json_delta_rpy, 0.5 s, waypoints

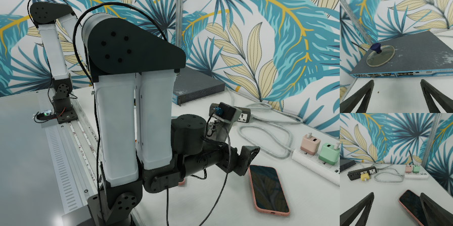R 324 -325 116, 100 2 -7, 2 -100 1, 93. L 377 288 101, 95 15 -28, 7 -96 -26, 93. Camera -59 -598 432, 48 74 -48, 84 -54 0

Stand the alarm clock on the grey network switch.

{"left": {"position": {"x": -15.7, "y": -90.8, "z": 5.8}, "rotation": {"roll": 18.3, "pitch": 21.3, "yaw": -24.3}}}
